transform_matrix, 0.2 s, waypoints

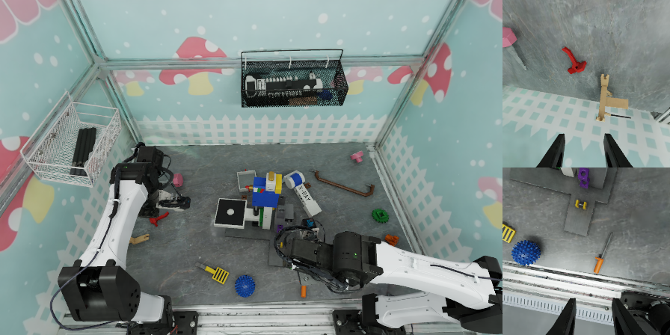R 102 -109 203, 31 8 -95, 16 -99 -3, 37. L 281 356 208, 20 31 -93, -98 -1 -21, 41. Camera -121 48 892, 63 -1 -77, -1 -100 0
right matrix: 0.936 0.158 0.314 0.102 0.141 -0.987 0.077 -0.109 0.322 -0.028 -0.946 0.203; gripper: 0.037
left matrix: 0.075 -0.978 0.195 0.281 -0.951 -0.011 0.308 0.356 -0.299 -0.209 -0.931 0.208; gripper: 0.041

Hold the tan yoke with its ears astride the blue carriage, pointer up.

right matrix: 0.915 0.017 0.403 0.101 -0.001 -0.999 0.044 -0.112 0.403 -0.041 -0.914 0.186; gripper: 0.035
left matrix: 0.062 -0.997 0.052 0.266 -0.889 -0.032 0.458 0.396 -0.454 -0.074 -0.888 0.190
